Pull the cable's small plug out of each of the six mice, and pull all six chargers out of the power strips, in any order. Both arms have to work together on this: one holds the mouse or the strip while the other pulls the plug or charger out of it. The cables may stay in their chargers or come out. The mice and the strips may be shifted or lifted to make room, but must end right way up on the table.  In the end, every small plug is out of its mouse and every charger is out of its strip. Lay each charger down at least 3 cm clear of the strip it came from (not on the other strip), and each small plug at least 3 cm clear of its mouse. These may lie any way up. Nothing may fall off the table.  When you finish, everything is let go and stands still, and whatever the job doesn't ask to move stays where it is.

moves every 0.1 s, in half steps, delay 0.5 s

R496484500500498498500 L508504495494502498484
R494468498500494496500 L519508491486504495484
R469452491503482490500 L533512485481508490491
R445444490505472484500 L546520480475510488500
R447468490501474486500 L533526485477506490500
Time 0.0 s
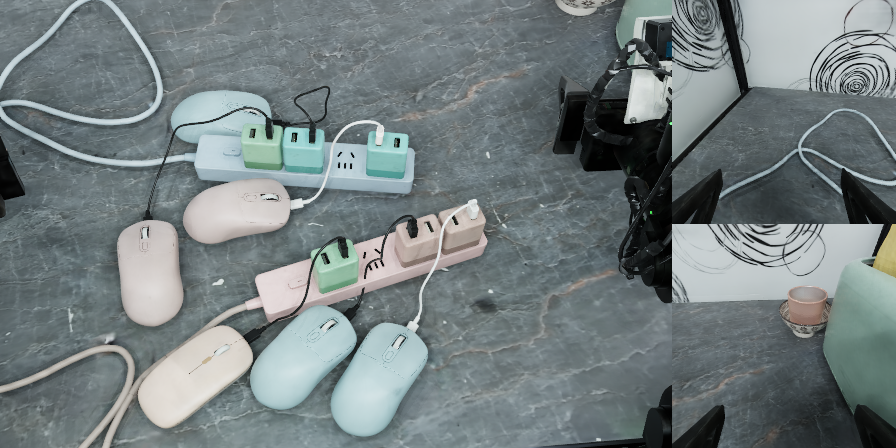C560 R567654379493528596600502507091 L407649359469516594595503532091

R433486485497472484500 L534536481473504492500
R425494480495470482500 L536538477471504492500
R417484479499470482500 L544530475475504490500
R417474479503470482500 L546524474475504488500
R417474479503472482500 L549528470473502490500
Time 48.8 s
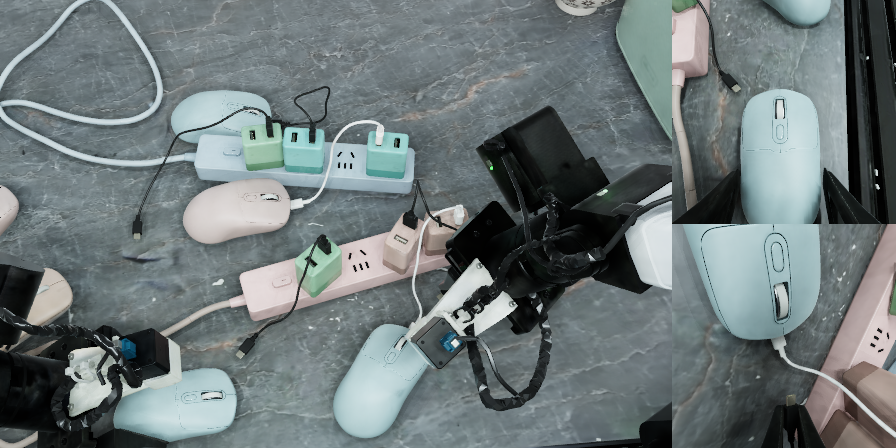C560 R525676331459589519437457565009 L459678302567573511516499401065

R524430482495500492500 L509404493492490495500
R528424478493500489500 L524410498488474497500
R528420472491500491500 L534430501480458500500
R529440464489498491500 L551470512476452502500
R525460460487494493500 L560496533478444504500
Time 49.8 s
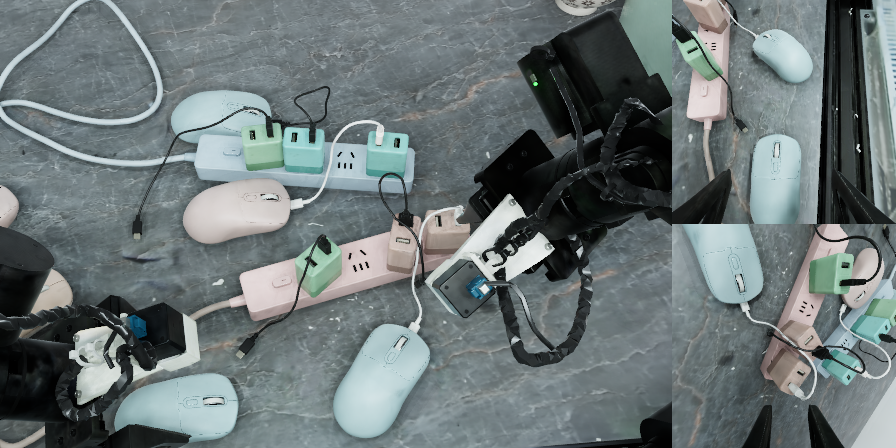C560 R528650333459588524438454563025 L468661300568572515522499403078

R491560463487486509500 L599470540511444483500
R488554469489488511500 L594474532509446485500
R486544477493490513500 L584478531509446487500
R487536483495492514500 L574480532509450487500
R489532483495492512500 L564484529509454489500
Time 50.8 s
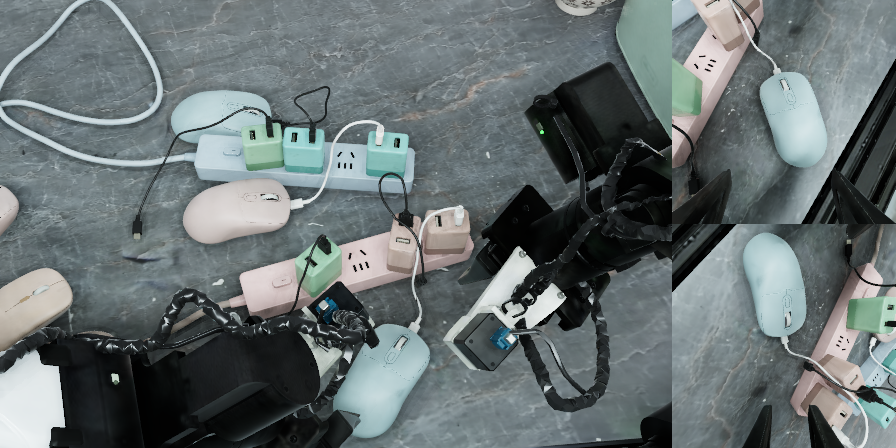C560 R528659323453588509434458562025 L498668304551576540565497424078

R497524482494496505500 L517504511504478498500
R497524484494496505500 L513506511504478498500
R497522484494496505500 L513508511504478500500
R497520484494496504500 L511506511504480502500
R499518484494496502500 L507502509504484502500
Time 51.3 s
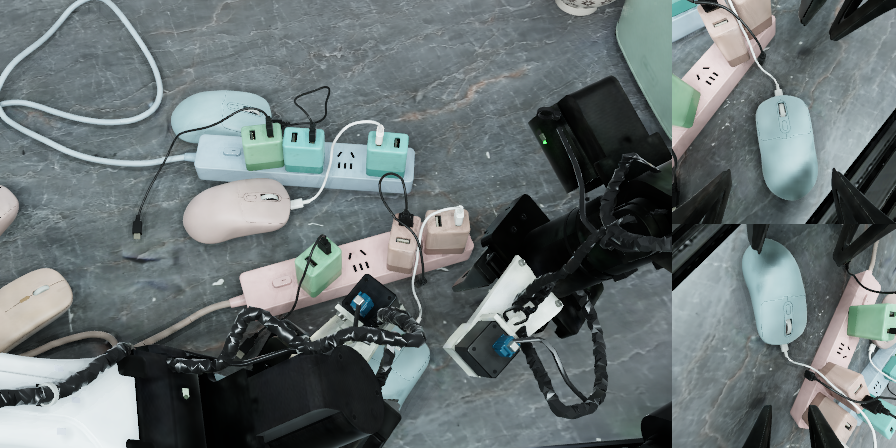C560 R527662322449586508435455561025 L505668306546574549576497435078

R499516486494498502500 L499500508506488502500
R501516486494498502500 L497502508506492502500
R501516484492498501500 L495502508504494504500
R501516484492498499500 L497504508504494504500
R501512488494498500500 L498502506504496504500
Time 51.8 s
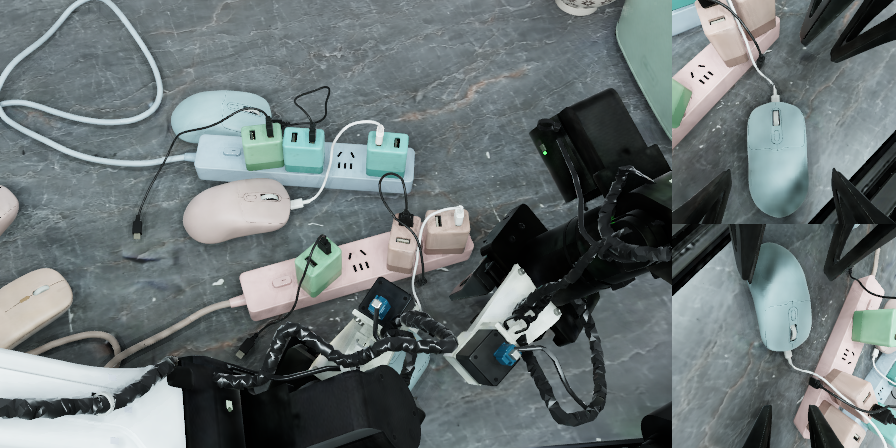C560 R527664321447584507435454561025 L508669306542573553581496442078

R501506492 L500500506
R500502496
hold
hold
hold
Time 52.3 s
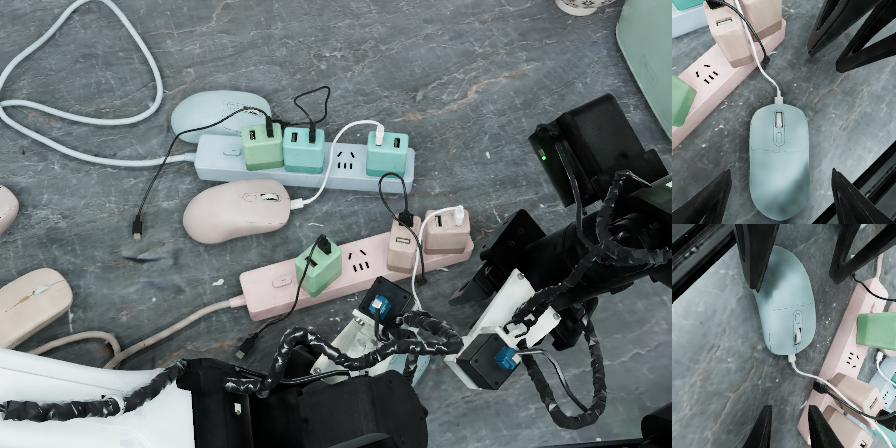C560 R527665320446584505435455561025 L508670307540573556583497445078

L500526500
L500550500500498498500
L500562500
L496562500
L500534500
L504512500501500492500
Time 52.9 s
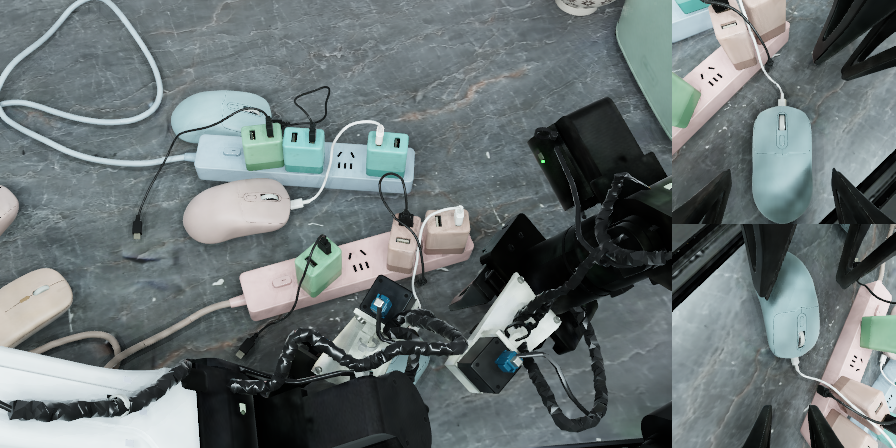C560 R527666320446584504435456561025 L508670308538573557584499445078

L504500500501500492500
hold
L496504498
L494504498
L494504498500500498460
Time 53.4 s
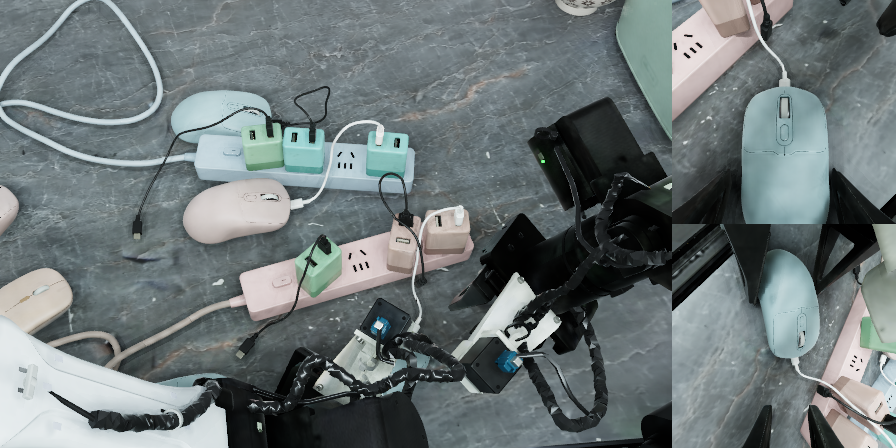C560 R527666320446584504435456561025 L507680308536574557584500446078

L498502500500500498460
L500500500500500498460
L500500500500500500460
L500500500500500500460
R503500488498500502500 L500488500504506498490
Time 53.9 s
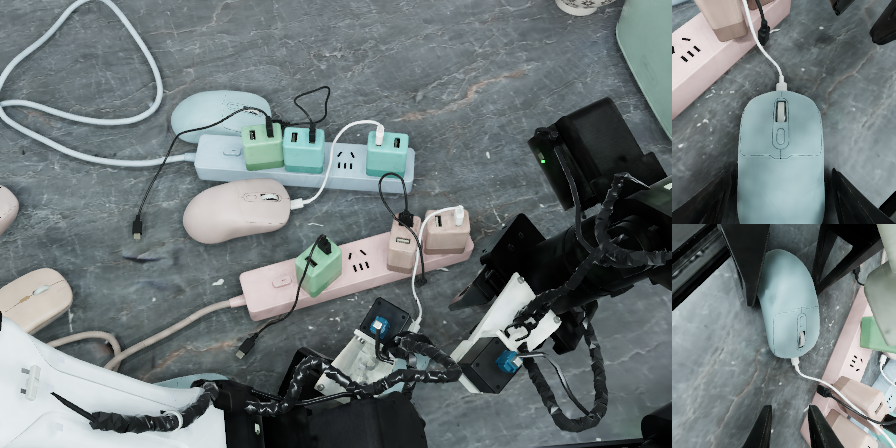C560 R527666320446584504435456561025 L508680308538573557584498446071

R506500474 L498476500510512497490
R500488472498498504500 L496468502517522493490
R494476473496498506500 L496462504525530490490
R478478498492496505500 L495458510525530486490
R466482519491496507500 L499454512523528484490
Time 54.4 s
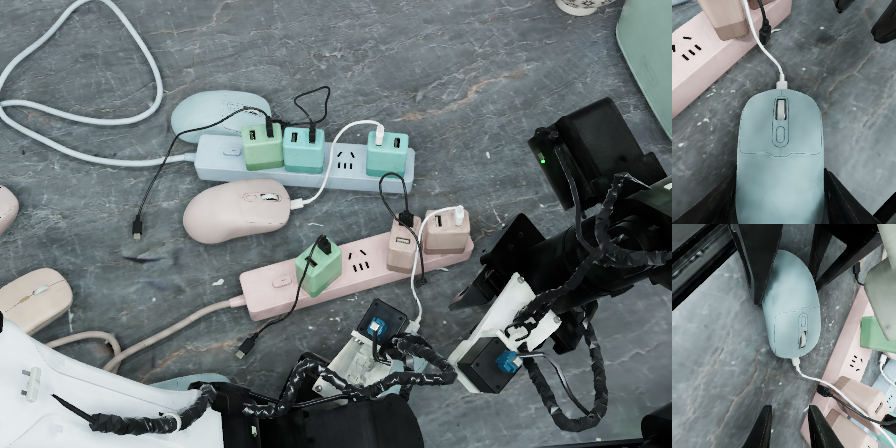C560 R527666320446584504435456561025 L508680308539572558584498446065

R459480537495496510500 L501454516519524484490
R459482539499496510500 L507452517517520483490
R465480535505496510500 L513452513515518483490
R464478529507496513500 L517454511514518481490
R464482521505496512500 L517456511514516481490
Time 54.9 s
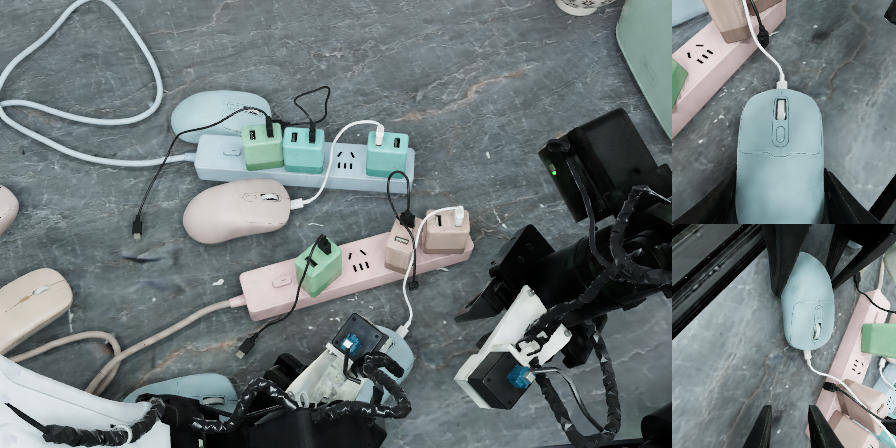C560 R527664317445583502435455561025 L502679307546567559577503436065

R465488515503496510500 L517456511514516481490
R465488513503496510500 L519454512514516481490
R463488513503496510500 L519452512514516481490
R463486513501496512500 L519452512514516481490
R469486512501498510500 L521454510512512481490
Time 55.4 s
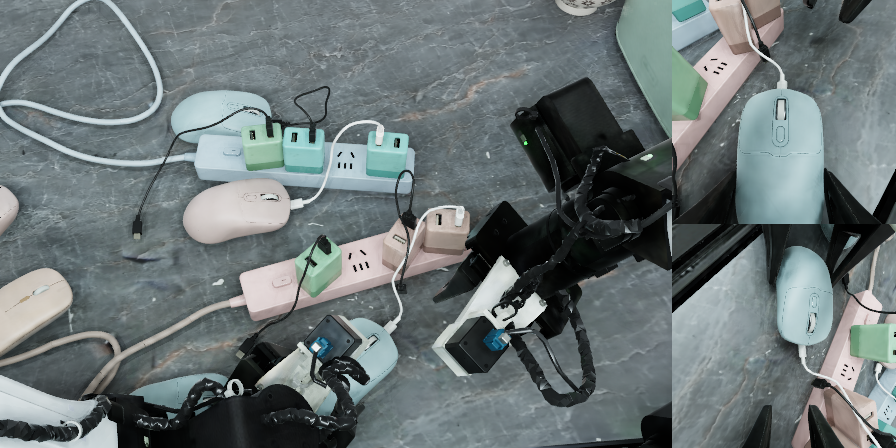C560 R523664321444583497434457562025 L498677309554562558570506429065

R475482512503500510500 L523456508509508483490
R479482510503500508500 L526458506507506483490
R481482509504500506500 L524462506507504485490
R483484509504500506500 L522466506505504486490
R483484509502500506500 L520468506505504488490
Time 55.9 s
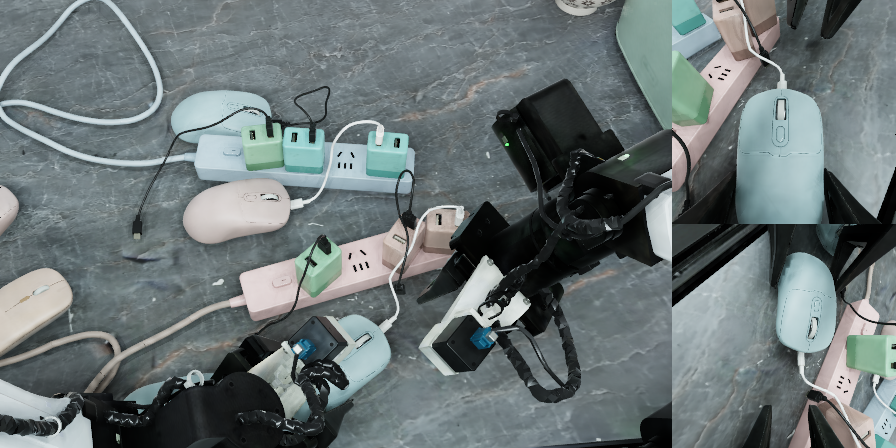C560 R520666321442581495434456561025 L496676309559558556564508424065

R485486509 L516472505505504488490
R490490505 L514478505503502490490
R496498502 L508488505
L504496502
hold
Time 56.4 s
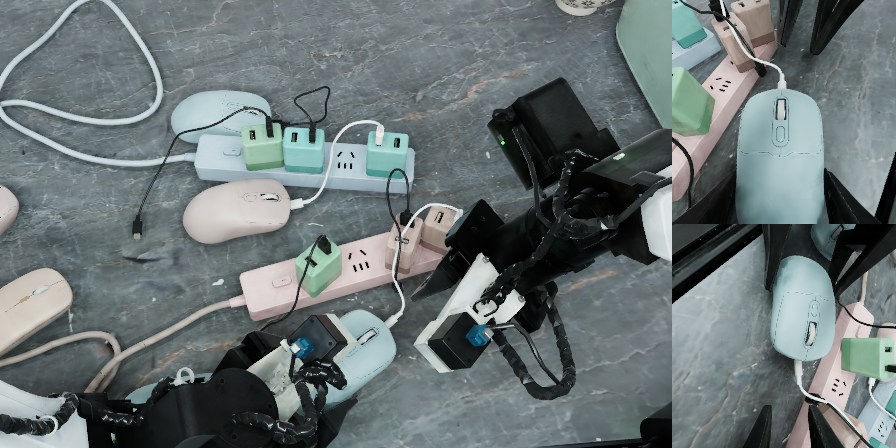C560 R518665322440580495434455561025 L498674310562555556563508423065

hold
hold
hold
hold
R492512497
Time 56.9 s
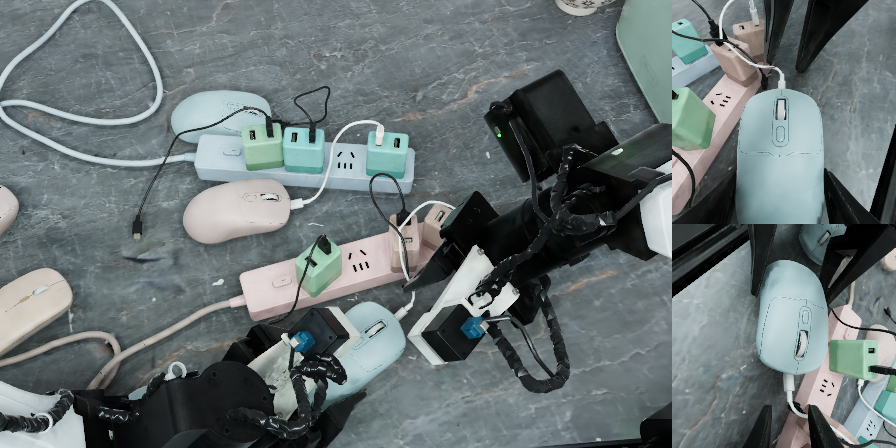C560 R517663323438579495436453560025 L500671310565551556562506422065

R482526495500502500500
R476532494
R481538492
R492530499
R500520502502506498500
R506514502
R508516499
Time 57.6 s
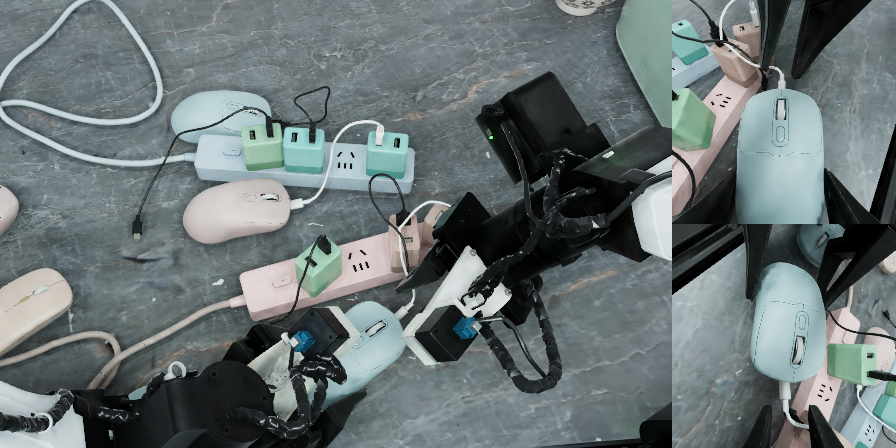C560 R514664322438578495435453560025 L500671310566551556562506422065

R510516497
R510516495500502494500
R510514495500502494475
R506508498500502496475
R504504498500500496490
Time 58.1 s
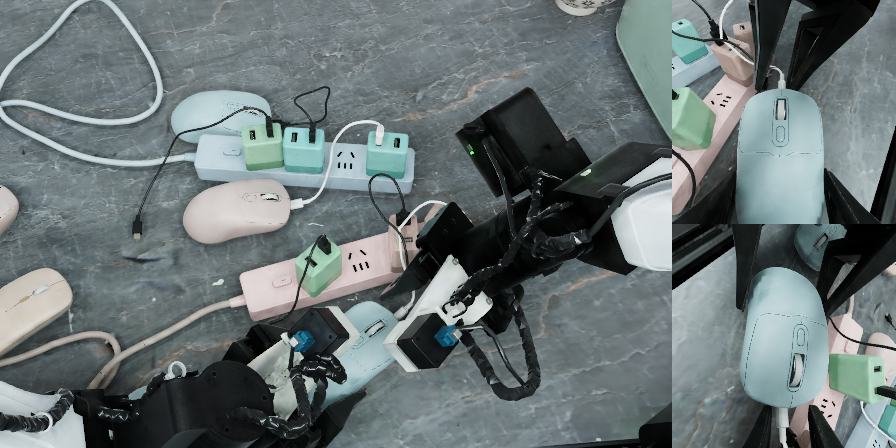C560 R512667322436577495437452561025 L500671310565551556562506422065

R504502498500500498494
R504502498498500498494
R504502498498500498494
R508500501 L498500496
R512500505 L496500494
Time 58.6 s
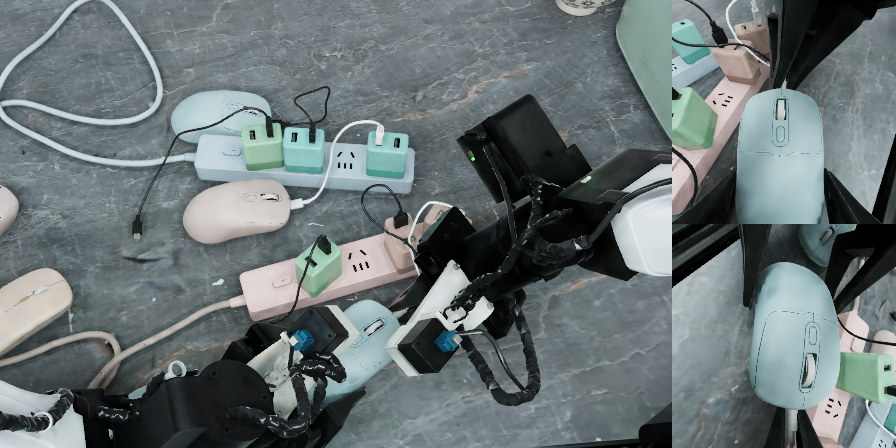C560 R512668322437578496437452561007 L499671311565551557563506422065

R517496511 L487504487
R521494514 L479506484
R523494516 L475508484
R520496520504502496494 L469514483
R522500524507504493494 L463518483
R522500528507506491494 L459522481500498506490
R525502532509506489494 L455524480499496508490
R527504536509508489494 L451526480499496510490
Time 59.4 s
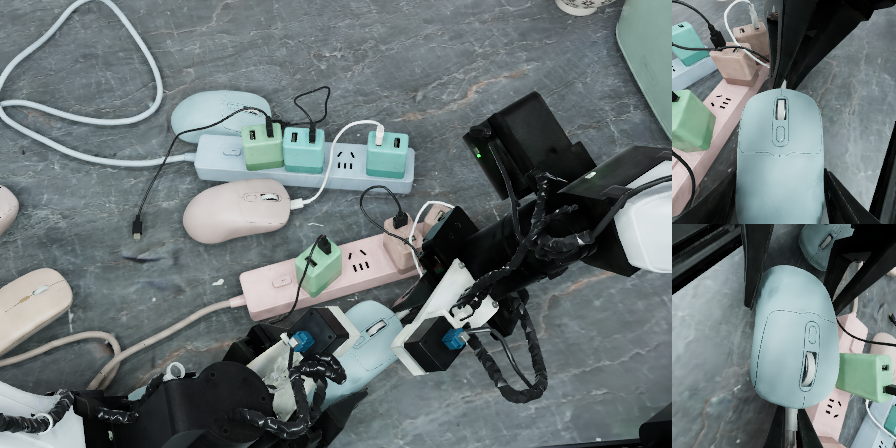C560 R513668322436576493437452561007 L500671310566550556562505422065

R531508539511510487494 L451530482497496512490
R524506532511508489494 L461526487497498510490
R507498517506500495494 L474516494498498506490
R503494514 L478514494500498506490
R499492514 L478514494500498506490
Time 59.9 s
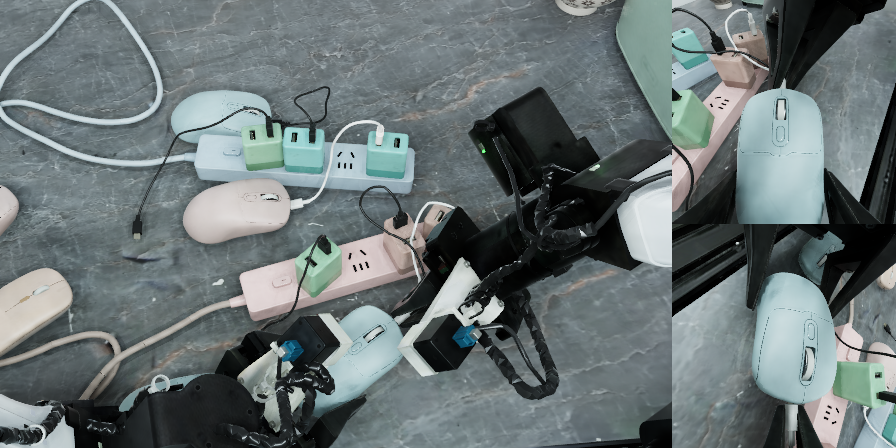C560 R513666320434574489436452560007 L499670308568547556562504421065

R499492512 L480514494500498506490
R497494510 L484510495
R497494508 L490506497
R496494506 L494504498
R498496504 L494506498
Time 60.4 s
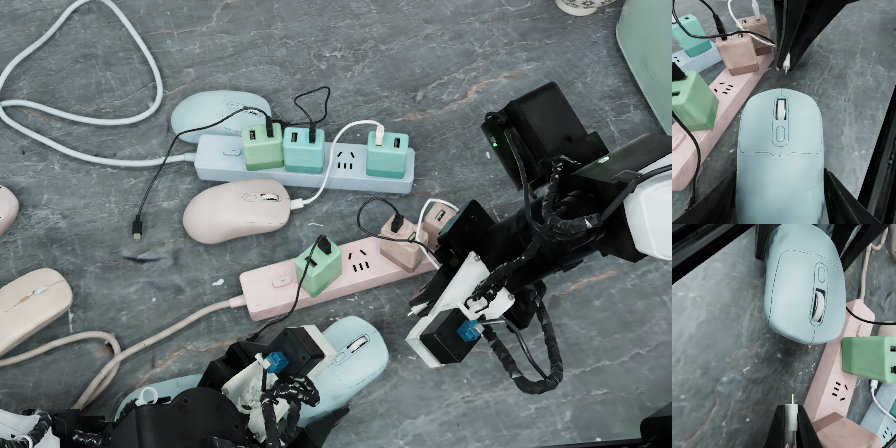C560 R517668323439579494436455562007 L496672307567549557562505422065

R498498502 L496506498
L498504500
hold
hold
hold
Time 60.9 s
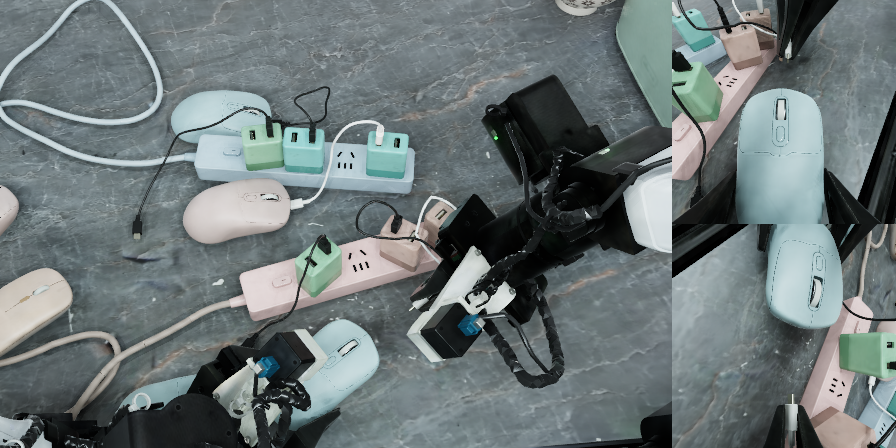C560 R517667324439579495435454561007 L494673306566549557563506422065

hold
hold
hold
hold
R504518498504508498494 L498504496498512506490
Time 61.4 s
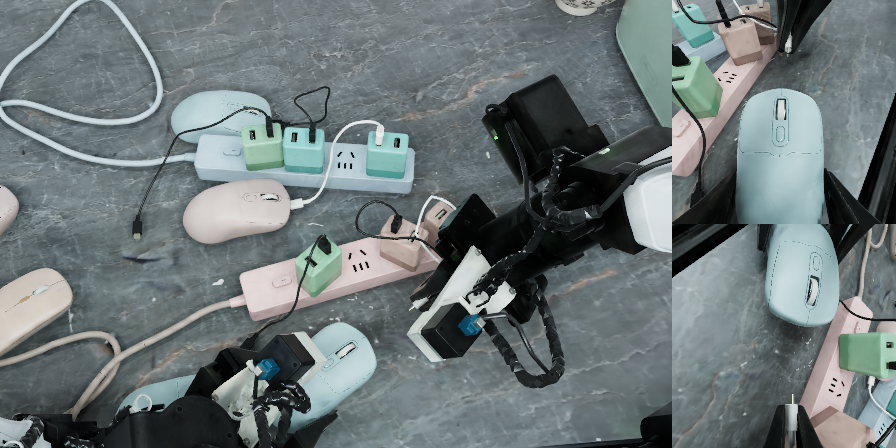C560 R517667325439579495435454561007 L493673306565550557563507422065

R510538495507516493494 L495508492493524511490
R517554491507522489494 L497518482491536517490
R519560487505524486494 L498532474490542521490
R514542495505520488494 L501542466488548525490
R510524501503514492494 L501538468486552525490
R506512500500510494494 L504526472486552523490
R506512495498508496494 L512514475486554519490
R511498491498506496520 L516508475489554517490
R513486487496504496520 L510514475487552517490
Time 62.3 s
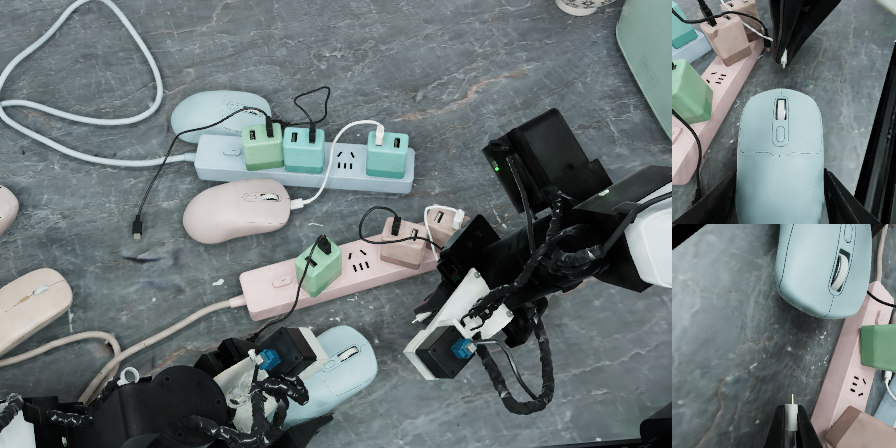C560 R519674324441581502439454564007 L493674306569556547553506415065

R517464485496502496515 L506514474489540513490
R519448487494502496500 L502514474491528509490
R517428493494502496500 L502512476494520505490
R516420497495502494500 L503510484494514504490
R515446491493500493500 L505506488496510500490
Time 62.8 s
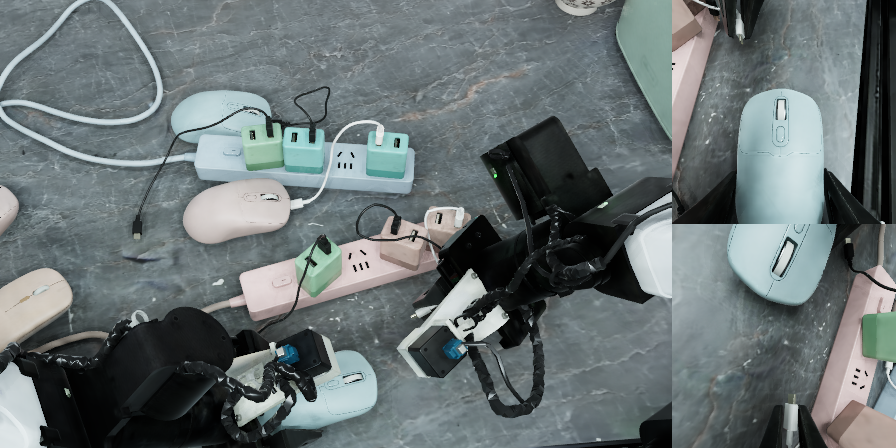C560 R519674326442581507441452565018 L492678305569568525530505405065

R506448496491500491500 L507484493496508500514
R500446504489500489500 L506464495498506500513
R480444526491502491500 L502438502498502498512
R467454539491506491500 L494422505
R470478530489506489500 L484436503496498500500
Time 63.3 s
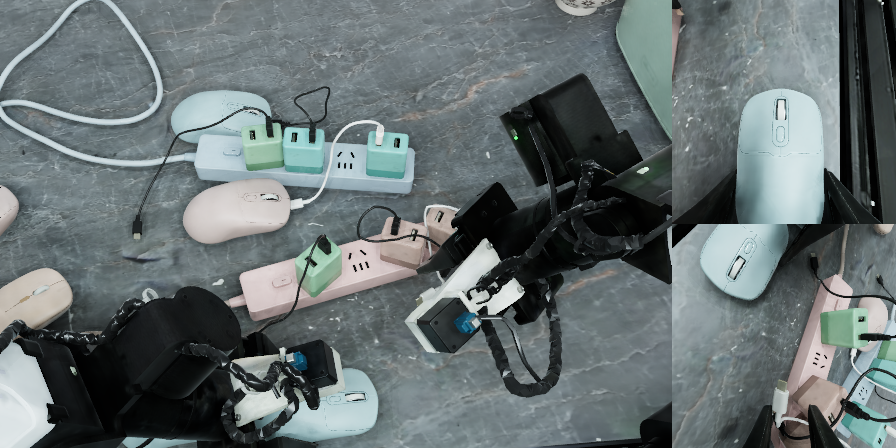C560 R519660327441580510443450565025 L492680302568572515518504402065

R466494529489510489500 L461460515494496500500
R463500537491514489500 L442480527492494497500
R461502539493514489500 L437488537494494496500
R458510543495518490500 L439496537497498492500
R459512541499520492500 L439508533495502492500
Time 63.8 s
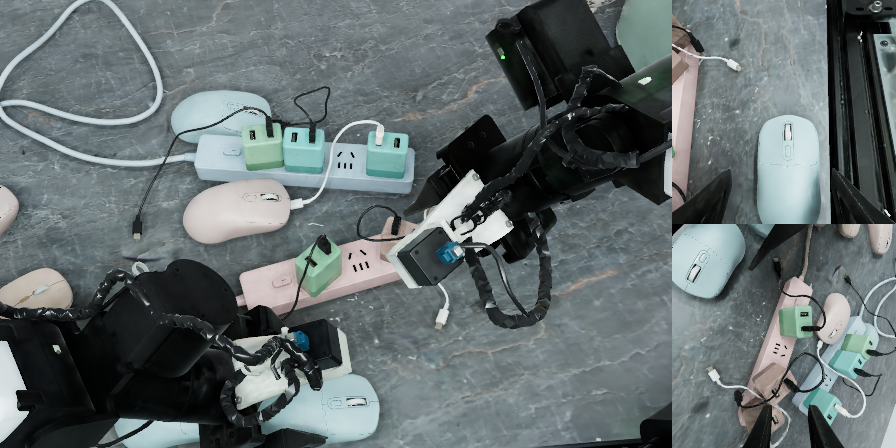C560 R515648334443581510443452567025 L494668303572568515517504401077

R458518543501522492500 L439514537495502490500
R461520541503522492500 L447510540497506490500
R461520541503520492500 L454510542497508490500
R461520539504520494500 L460506547499510490500
R472514530504516496500 L479494534501512490500
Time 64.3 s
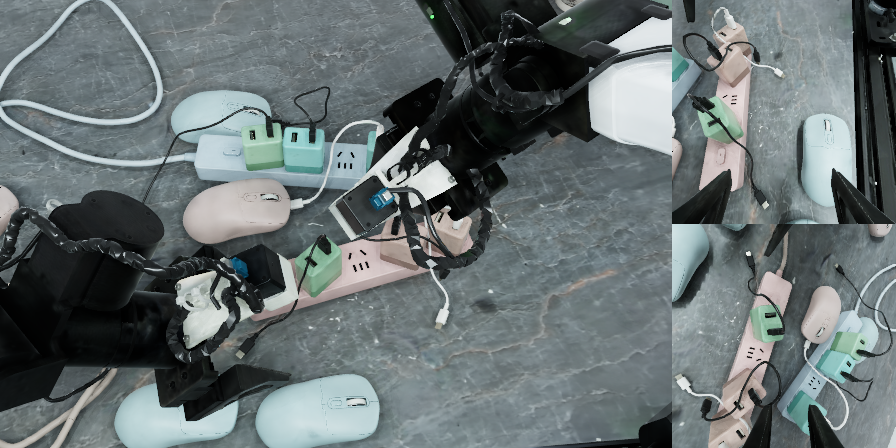C560 R507648342449585510445458572025 L484661314574563522526503403077

R476516526504512498500 L485484543505512492500
R476516524502510498500 L484488549502512494500
R472520526502508498500 L475494564498510498500
R474516518502506498500 L480498545498510498500
R479514516502506498500 L495504542496514504500
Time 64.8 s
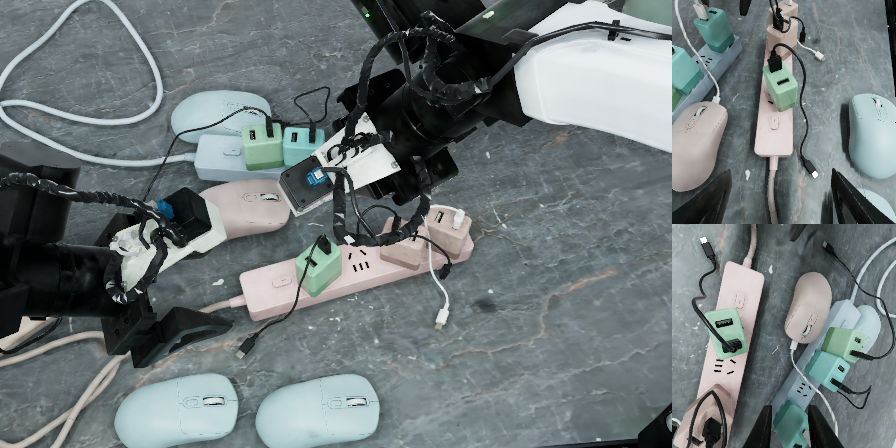C560 R500653349454588516451461578025 L472663327576560525532499405077

R479510514502506498500 L503510538493516507500
R479512516 L504516548491514509500
R481512513 L499516540491510509500
R485508509 L502524520489508509500
R488504505 L507530509489508511500
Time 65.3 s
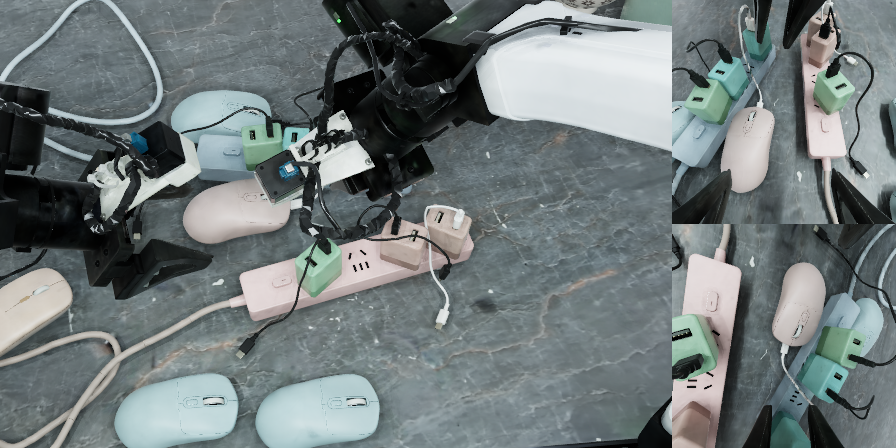C560 R497657353457588518455461580025 L467661341577559525530502405077

R490500503 L510532503489506511500
R490502501 L510530501491506511500
R492502499 L510526497491504509500
R492502499 L510524499491504509500
R494502500 L508526499491504509500
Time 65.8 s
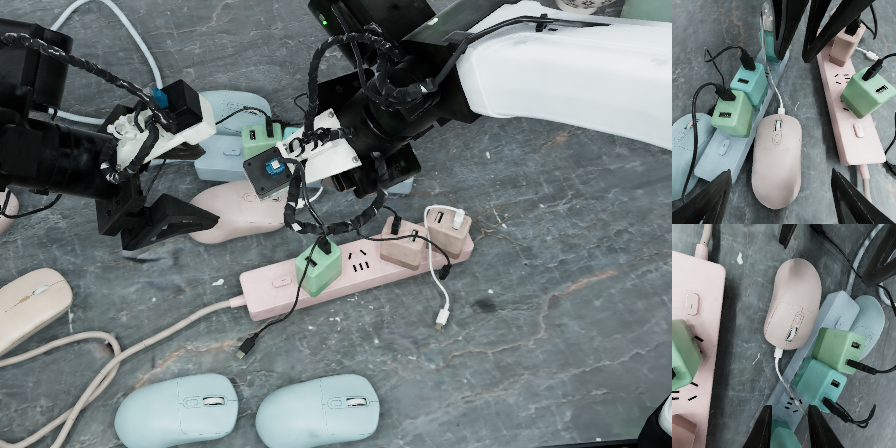C560 R495659355458588520456461581025 L468662352575563520523503403077

R496502502 L510526501491504509500
L508524497491504507500
L505518492492502505500
L501514490494502505500
L501512490494502504500
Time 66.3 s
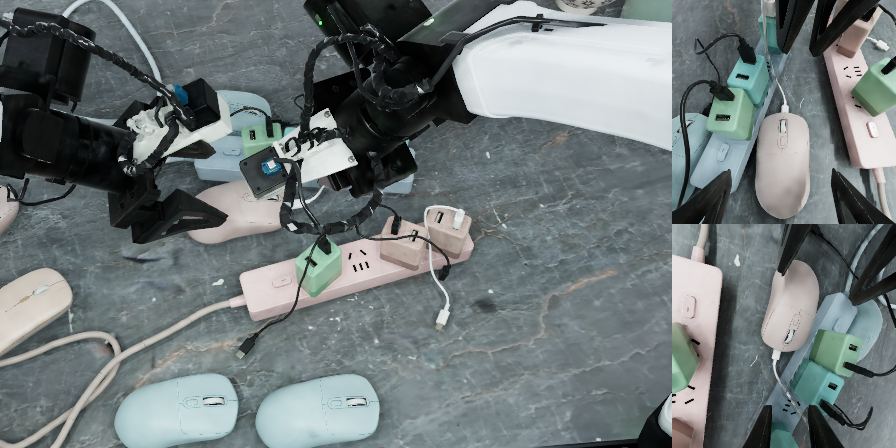C560 R494659355458588520456461581025 L470666354573566517521502402077

L501512490494502504500
L503510490494502504500
L503510490494500504500
L501508492
L498504496
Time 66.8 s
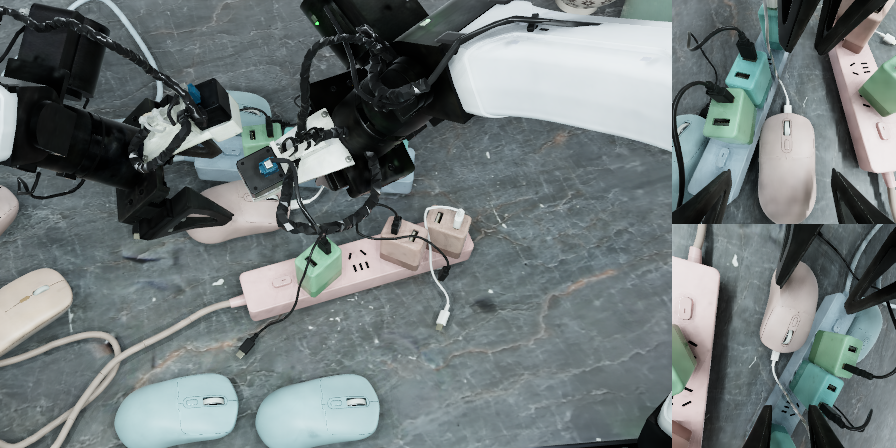C560 R493659356458588520456461581025 L471668355571568516520502402077

hold
hold
hold
hold
R498500500 L500528500
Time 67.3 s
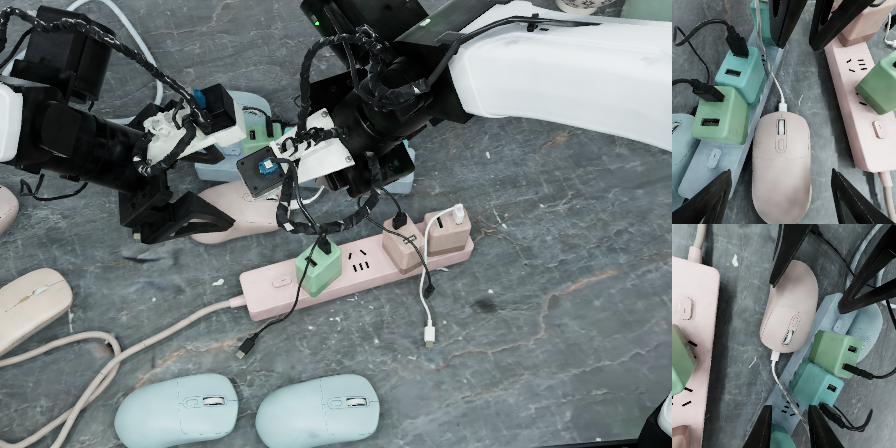C560 R493659356458588520456461581025 L471669354570570514519500402077

R496500500500502502500 L500554500
R496500500 L498568500498500500500
R496502500 L498568498
L500538502
L502514504506500496500
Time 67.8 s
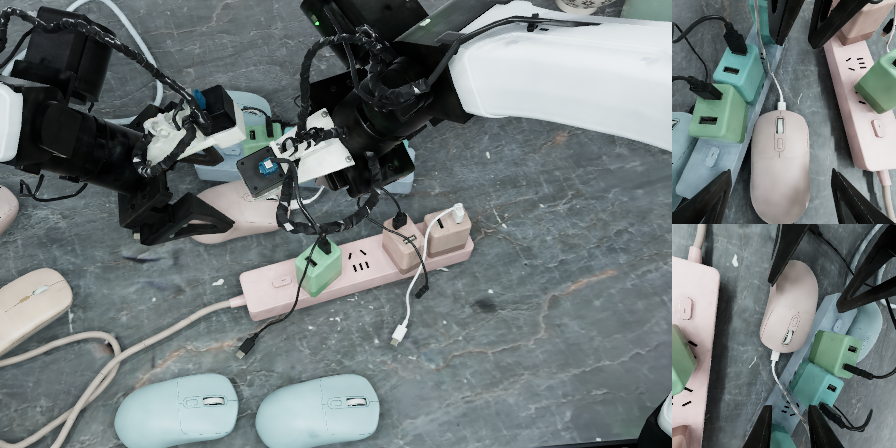C560 R493659356458588520456461581025 L471669354570570513519500402077

L500500504506500496500
R500504498
hold
R502504498
L500500498502500498460
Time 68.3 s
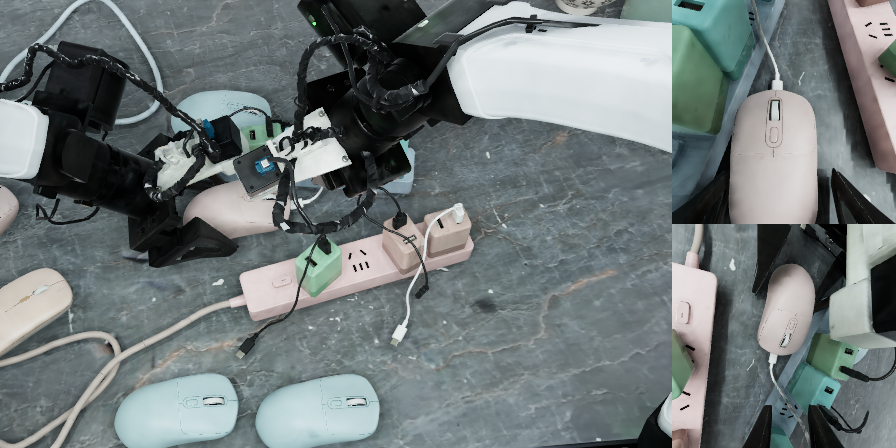C560 R492659356457588521457460581025 L471680353569571511519497402077

L500498498502500498460
R502502498 L502498498500500498460
L500498498500500500460
R502502498 L500498498500500500460
R502502498 L500484498503500492490
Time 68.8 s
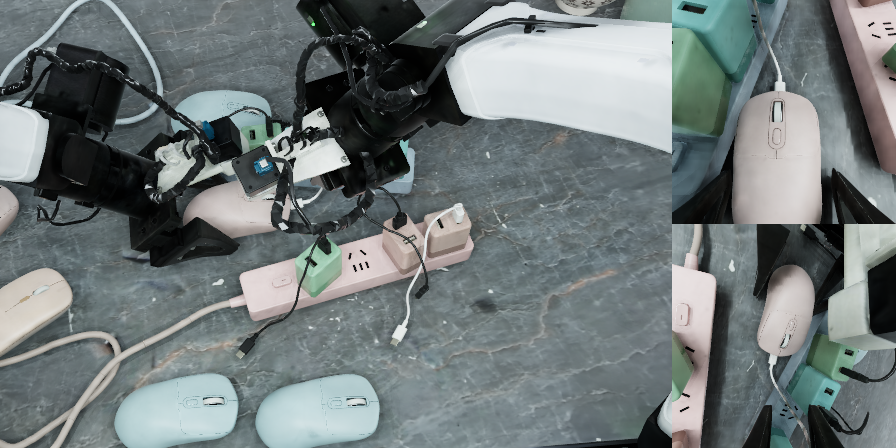C560 R492659356457588521457460581025 L471680354570571512519498402071

L502472498505498484490
L507464493508496477490
L511458491508494473490
L516454497512494471490
L518452505514494473490
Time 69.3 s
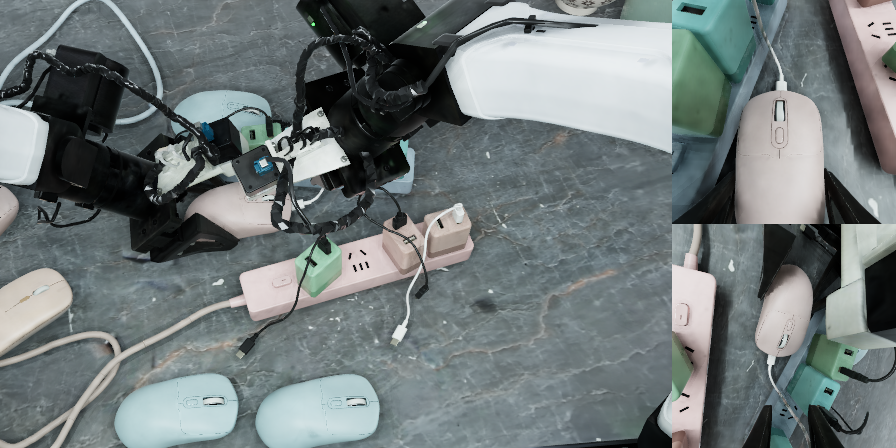C560 R492659356457588521457460581025 L471680354570570513519499402065

L519450514517494463490
L519448518522494456490
L518444522522496450490
L518442524522498450490
L516446525521500458490
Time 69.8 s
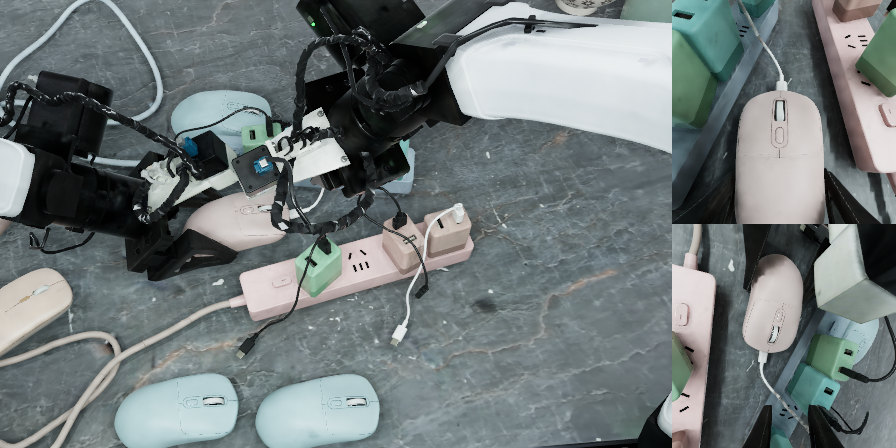C560 R492659356457588521457460581025 L471679349576563515522497402065

L514452521519502469490
L510456521518502479490
L509464519513502487490
L505476514511502491490
L501482512509502493490
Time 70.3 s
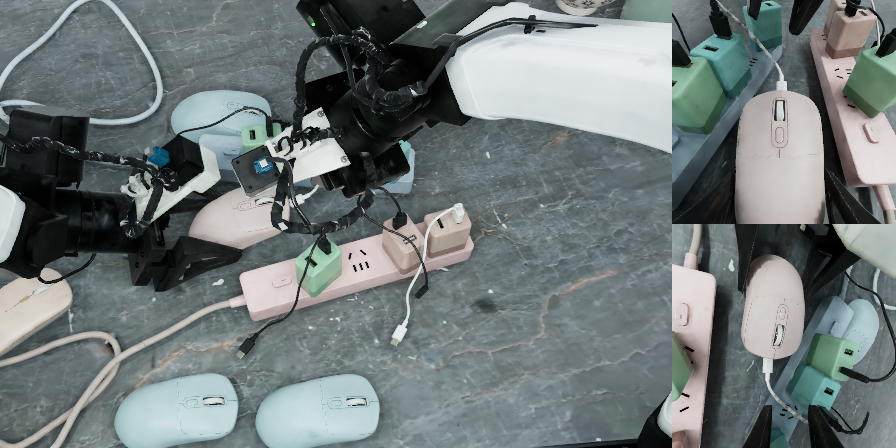C560 R492659356457588521457460581025 L473676348587545523527497404065

L501488510506500496490
L499492508
L502496506
L502498506
L502498506
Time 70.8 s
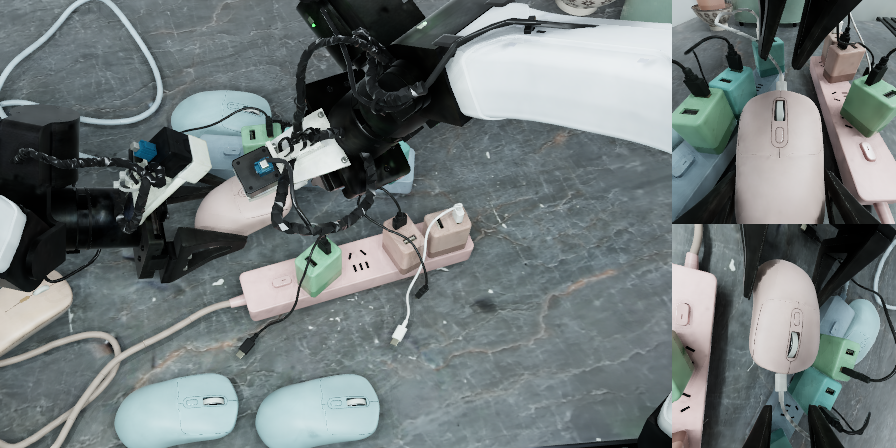C560 R492659356457588521457460581025 L474672350590535524526499404065

L502498504
L500498504
hold
hold
hold
hold
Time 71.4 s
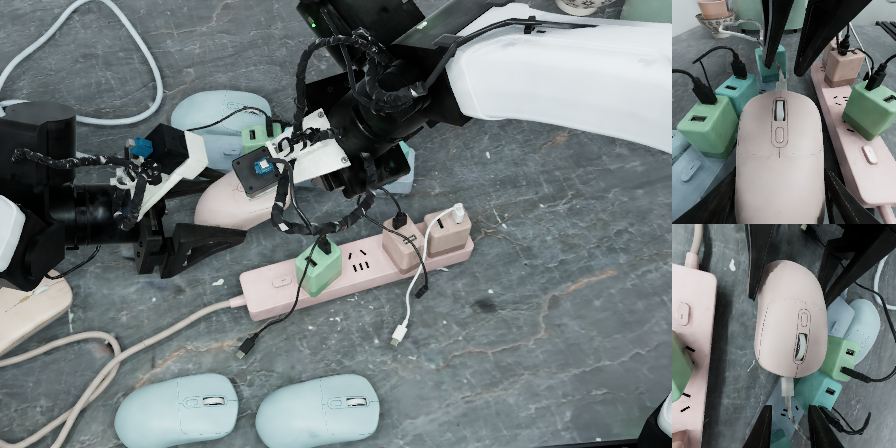C560 R492659356457588521457460581025 L474671351591533525526501404065

hold
R496514504
R489526507 L500500498
R485534509
R481534511
R485522509
R489512507 L502494500
R496506506 L502494500
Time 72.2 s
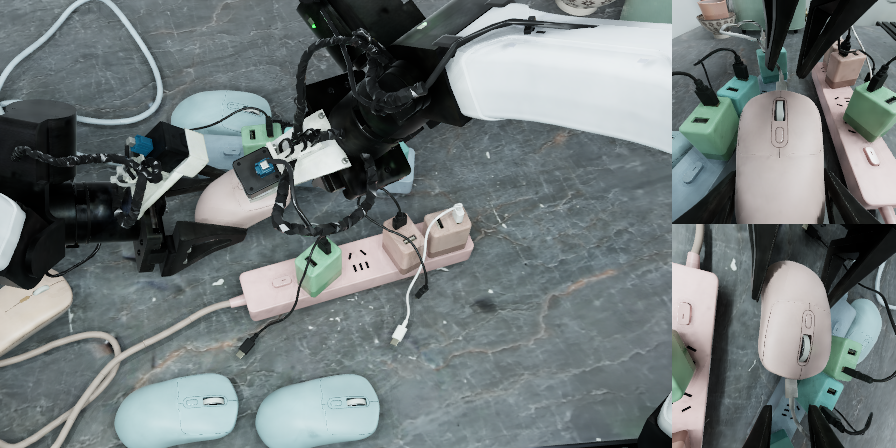C560 R492660355457588520457461581025 L474671351591533525526501404065

R496504506 L502494500
R498504504 L500494500
R498504504 L500494500
R500502502502500500475 L500496500
R500502500500500500475 L502496500
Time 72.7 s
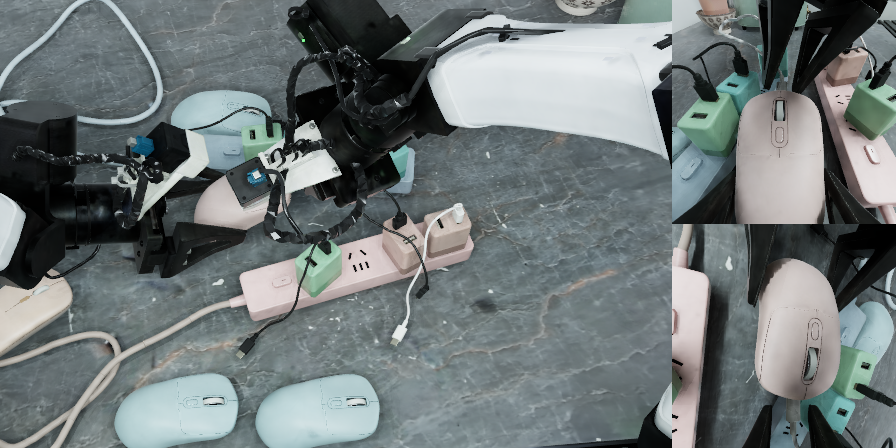C560 R491664356457588520457461581025 L474671351591534525527500404065

R502502498500500498491
R502502498500500498493
R502502498500500498493
R502502498498500500493
R506500498 L496498498
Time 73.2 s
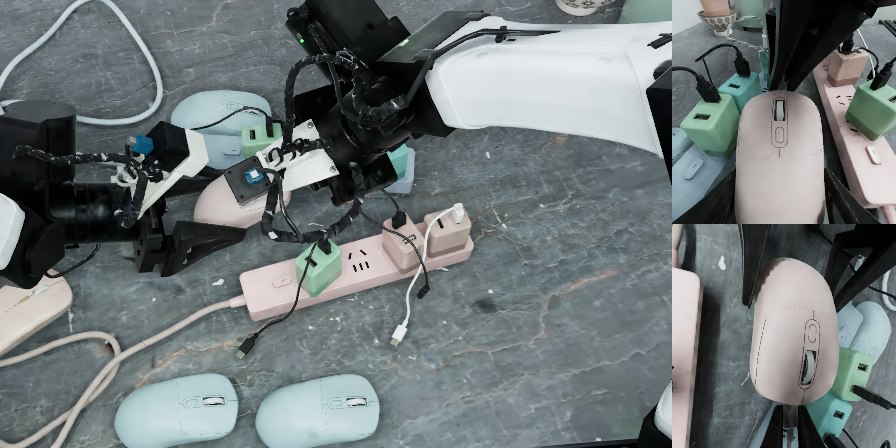C560 R490665357457588521457460581009 L474671351590534526527500404065

R512496501 L494500498
R520492502 L485506493
R526490502 L479510490
R526488502 L479510490
R532488505 L477514492
R535488509 L475516492
R539488511502504494493 L473520492
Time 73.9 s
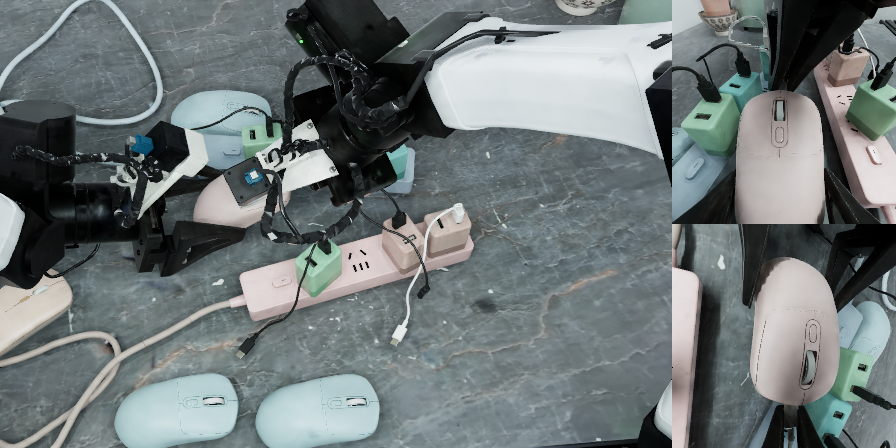C560 R490665357457588521457459581008 L474671351590534526527501404065

R543488512503504492493 L471524490
R547490514503506490493 L469528489492498501490
R551490514503506488493 L469532487490496501490
R553494516503508488493 L471532488490496503490
R557494517503510486493 L475534488488496503490
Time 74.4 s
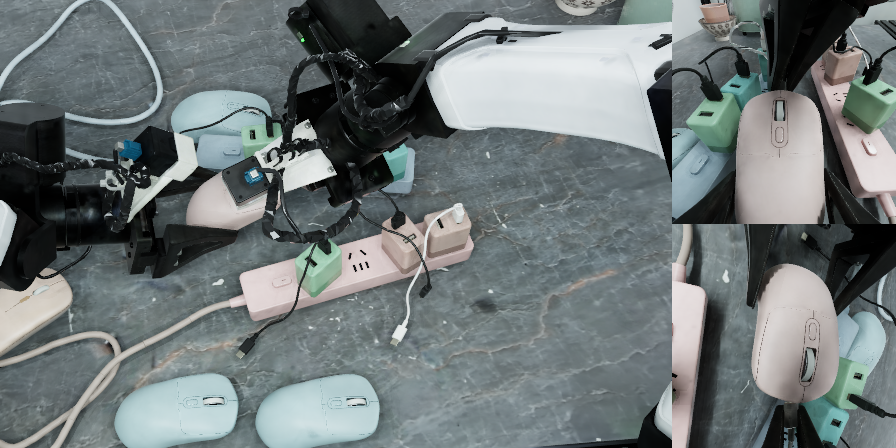C560 R488664356453586519457459580008 L472671351591532525526504403065

R557496519503510484493 L477534490486494503490
R559496519503512484493 L477536490484494503490
R559498519503512484493 L477536490484494503490
R551500516503510486493 L481534490484494503490
R504490500 L497530486486500503490
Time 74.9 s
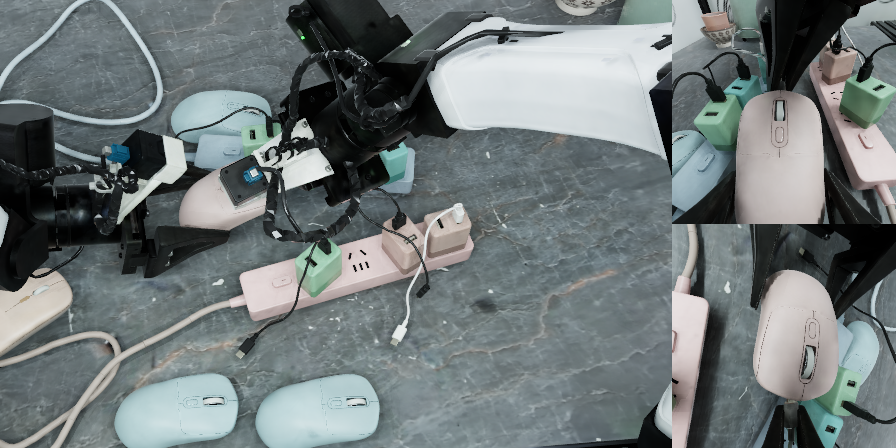C560 R487663355450585517456458579008 L471670351592530525524507403065

R475482492504492506493 L505524482488502503490
R468480493503492510493 L505514488492502501490
R470482496503492510493 L505508492
R476484500503496510493 L504504496
R482488505501498510493
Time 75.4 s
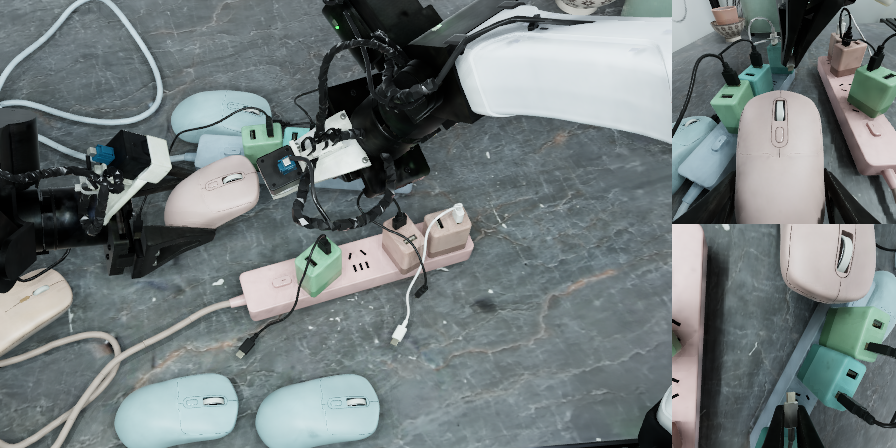C560 R498665359461590521459463583008 L467672351591531528528505404065

R484490503501498508493
R488492503
R492494503
R496496502
hold
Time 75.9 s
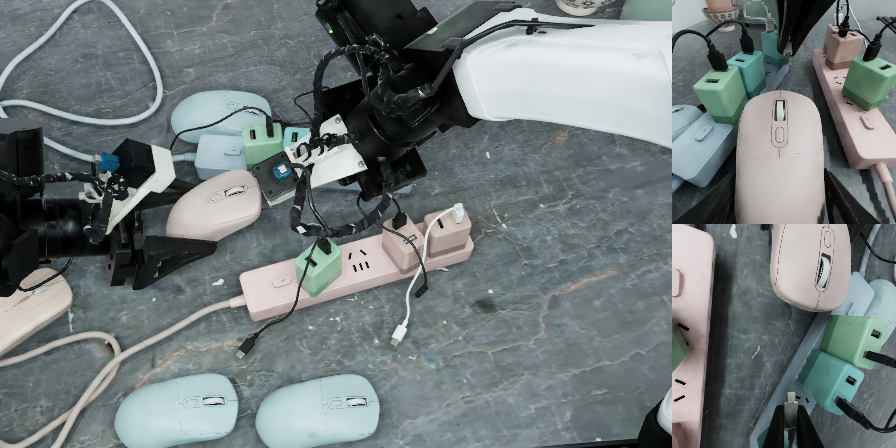C560 R497664358460589521457462582008 L467674349591533526527501404065

hold
hold
R496510498501500486493 L482506495495494512490
R490520497502498474493 L463512487490490521490
R478540498503498460493 L438516477487484533490
